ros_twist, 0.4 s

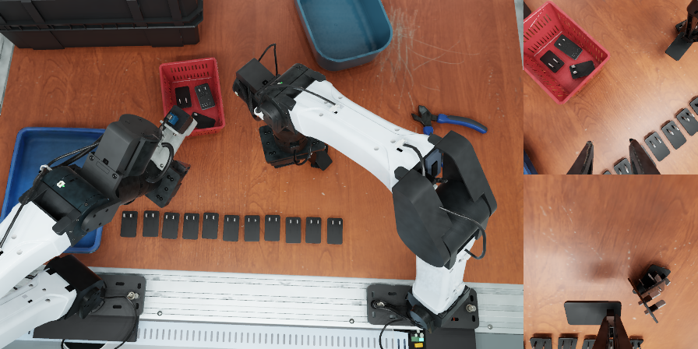R 267 -59 62, 0 -12 -99, 25 -96 11, 5. L 219 144 131, 46 -33 -82, -58 -82 0, 30. Camera 8 4 855, 26 -1 -96, 4 -100 2

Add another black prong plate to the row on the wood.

right_twist: {linear: {x: 0.002, y: -0.001, z: 0.000}, angular: {x: 0.00, y: 0.00, z: 0.00}}
right_gripper: {position: 0.000}
left_twist: {linear: {x: 0.000, y: 0.000, z: 0.000}, angular: {x: 0.00, y: 0.00, z: 0.00}}
left_gripper: {position: 0.031}
